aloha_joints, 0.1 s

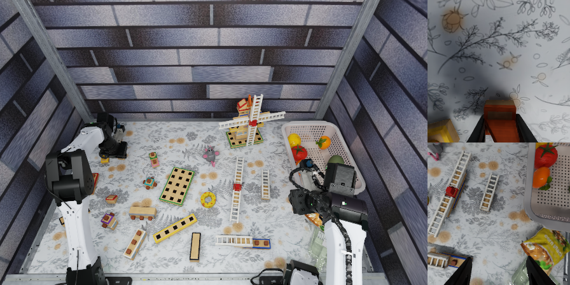R joints -18 50 58 -66 -15 -22, 217 -326 203, 56 9 -82, 16 -99 0, 58. L joints 7 134 110 -52 3 11, 511 354 18, 25 -2 -97, -9 -100 0, 31. Camera -120 -59 874, 64 0 -77, 0 -100 0
[0.115, 2.343, 1.928, -0.901, 0.050, 0.196, 0.33, -0.309, 0.879, 1.007, -1.143, -0.269, -0.391, 0.62]

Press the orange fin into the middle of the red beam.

[0.117, 2.326, 1.959, -0.938, 0.051, 0.198, 0.00, -0.309, 0.879, 1.007, -1.143, -0.269, -0.391, 0.62]
